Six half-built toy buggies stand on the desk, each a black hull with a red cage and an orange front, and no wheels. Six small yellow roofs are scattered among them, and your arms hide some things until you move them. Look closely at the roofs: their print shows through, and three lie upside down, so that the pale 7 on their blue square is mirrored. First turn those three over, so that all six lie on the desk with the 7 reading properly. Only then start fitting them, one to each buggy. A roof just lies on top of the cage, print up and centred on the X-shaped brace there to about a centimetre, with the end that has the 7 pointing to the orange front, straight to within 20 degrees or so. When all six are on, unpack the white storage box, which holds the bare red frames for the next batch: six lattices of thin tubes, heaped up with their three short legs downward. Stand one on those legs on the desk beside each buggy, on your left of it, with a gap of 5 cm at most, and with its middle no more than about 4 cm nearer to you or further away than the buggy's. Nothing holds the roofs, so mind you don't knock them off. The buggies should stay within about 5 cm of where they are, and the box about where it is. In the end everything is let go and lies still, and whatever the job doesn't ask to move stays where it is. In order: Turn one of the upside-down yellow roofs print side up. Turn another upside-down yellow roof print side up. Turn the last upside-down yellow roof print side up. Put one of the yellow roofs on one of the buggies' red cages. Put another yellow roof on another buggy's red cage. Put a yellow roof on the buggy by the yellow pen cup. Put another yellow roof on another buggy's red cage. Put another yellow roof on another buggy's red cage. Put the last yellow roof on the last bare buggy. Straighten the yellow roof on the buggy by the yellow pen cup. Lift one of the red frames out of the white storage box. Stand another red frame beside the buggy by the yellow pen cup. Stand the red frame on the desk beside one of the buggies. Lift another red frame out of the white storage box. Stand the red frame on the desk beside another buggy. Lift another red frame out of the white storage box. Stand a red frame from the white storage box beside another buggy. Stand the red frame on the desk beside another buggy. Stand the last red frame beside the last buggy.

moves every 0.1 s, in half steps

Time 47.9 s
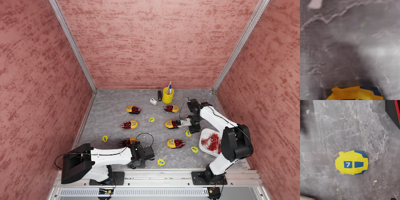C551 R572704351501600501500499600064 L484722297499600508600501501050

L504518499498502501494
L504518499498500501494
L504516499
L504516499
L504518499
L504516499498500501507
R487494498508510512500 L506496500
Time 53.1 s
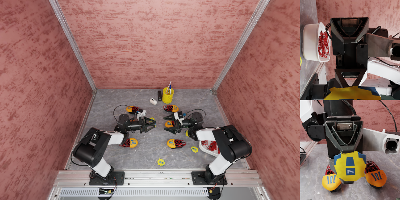C551 R524675346400501500500502600073 L511675344599500510500400501047

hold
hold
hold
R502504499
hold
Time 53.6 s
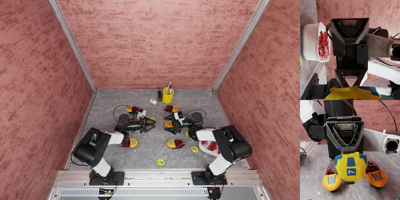C551 R524675346400500500500502600073 L511675344599500510500400501047

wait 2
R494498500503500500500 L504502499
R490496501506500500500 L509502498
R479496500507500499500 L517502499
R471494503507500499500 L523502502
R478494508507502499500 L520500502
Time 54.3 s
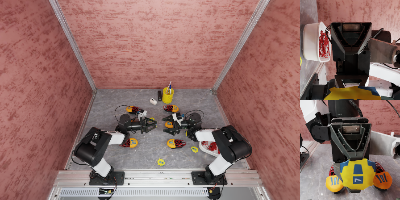C551 R521675343400501498498501600073 L513675344599501510501400501047

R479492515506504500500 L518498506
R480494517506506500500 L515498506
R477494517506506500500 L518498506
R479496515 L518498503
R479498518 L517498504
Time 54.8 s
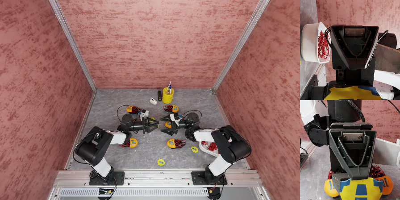C551 R517674343400501498498499600073 L516675344599501510501400502047

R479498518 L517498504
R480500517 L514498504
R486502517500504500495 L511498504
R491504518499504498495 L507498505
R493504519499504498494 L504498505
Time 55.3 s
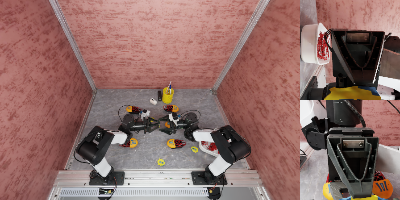C551 R515674343400500498498498600068 L517675344599501511501400502047

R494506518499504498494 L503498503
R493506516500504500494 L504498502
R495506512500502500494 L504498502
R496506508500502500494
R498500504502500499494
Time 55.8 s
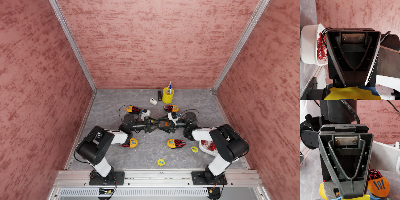C551 R515675345400501500500500600058 L518675345599501511501400502047

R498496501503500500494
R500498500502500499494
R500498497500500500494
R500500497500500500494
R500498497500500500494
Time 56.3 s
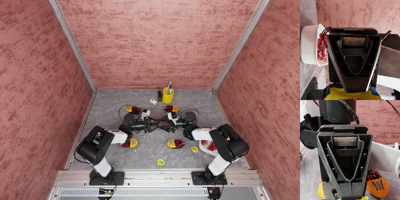C551 R514675346400501500500499600047 L518675345599501511501400502047

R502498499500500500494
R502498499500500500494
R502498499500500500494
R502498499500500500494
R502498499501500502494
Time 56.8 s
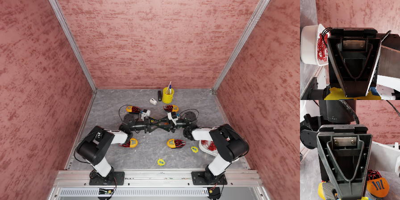C551 R514675346400501500500499600040 L518675345599501511501400501047

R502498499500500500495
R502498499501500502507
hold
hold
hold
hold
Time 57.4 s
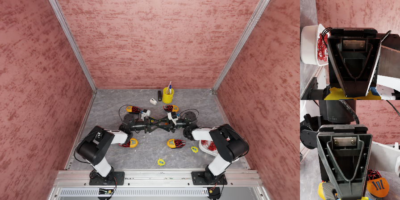C551 R514675346400501500500499600040 L518675345599501511501400501047

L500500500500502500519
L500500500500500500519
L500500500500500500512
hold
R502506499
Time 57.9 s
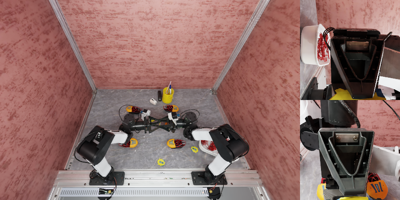C551 R515674345400500500500497600040 L518675345599501511501400501065

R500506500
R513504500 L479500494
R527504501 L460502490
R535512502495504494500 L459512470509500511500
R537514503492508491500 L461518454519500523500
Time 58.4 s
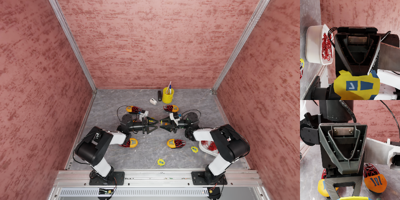C551 R518675346400501503503500600040 L514677344599504512504400501065

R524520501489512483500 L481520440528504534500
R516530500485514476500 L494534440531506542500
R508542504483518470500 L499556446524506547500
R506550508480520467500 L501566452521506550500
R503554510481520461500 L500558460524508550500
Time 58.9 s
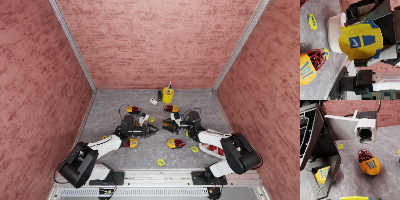C551 R521679346402515512513507599040 L514680333597524510525405481065

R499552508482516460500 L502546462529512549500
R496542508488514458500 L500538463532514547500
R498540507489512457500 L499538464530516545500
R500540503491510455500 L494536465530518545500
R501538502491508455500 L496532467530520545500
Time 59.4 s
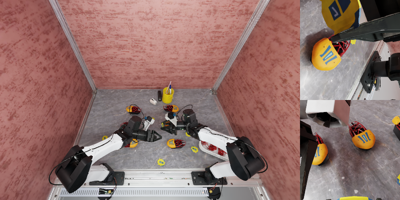C551 R520685347409538517523510597040 L517686326588547505545420461065

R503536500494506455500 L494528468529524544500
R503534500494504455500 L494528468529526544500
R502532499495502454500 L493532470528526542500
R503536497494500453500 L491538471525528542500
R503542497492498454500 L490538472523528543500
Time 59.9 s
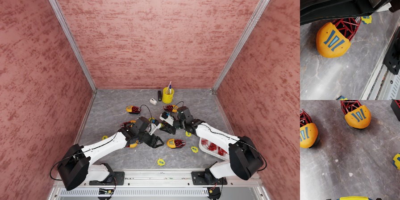C551 R519689348422559519527506596040 L519690320576565501552441439065

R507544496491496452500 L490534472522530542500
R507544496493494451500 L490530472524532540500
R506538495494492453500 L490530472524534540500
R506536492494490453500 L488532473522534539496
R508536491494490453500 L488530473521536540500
